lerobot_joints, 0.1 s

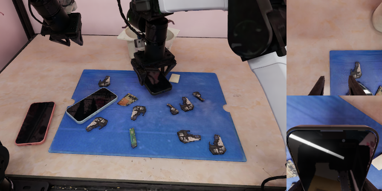R joints 39 134 117 -69 0 11, 363 -13 49, 4 3 -100, 47 -88 0, 75. L joints -8 97 79 -42 0 -9, 417 237 142, 47 -7 -88, -2 -100 7, 35. Camera -154 -1 445, 74 3 -68, 4 -100 0
{"right_j1.pos": 38.8, "right_j2.pos": 134.3, "right_j3.pos": 116.6, "right_j4.pos": -69.4, "right_j5.pos": 0.4, "right_j6.pos": 10.9, "right_grip.pos": 81, "left_j1.pos": -8.3, "left_j2.pos": 97.5, "left_j3.pos": 78.5, "left_j4.pos": -42.3, "left_j5.pos": 0.4, "left_j6.pos": -9.1, "left_grip.pos": 38}

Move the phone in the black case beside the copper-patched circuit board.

{"right_j1.pos": 40.0, "right_j2.pos": 140.2, "right_j3.pos": 121.2, "right_j4.pos": -72.0, "right_j5.pos": 0.1, "right_j6.pos": 3.8, "right_grip.pos": 37, "left_j1.pos": -4.5, "left_j2.pos": 94.3, "left_j3.pos": 73.7, "left_j4.pos": -44.9, "left_j5.pos": 0.6, "left_j6.pos": -8.6, "left_grip.pos": 38}
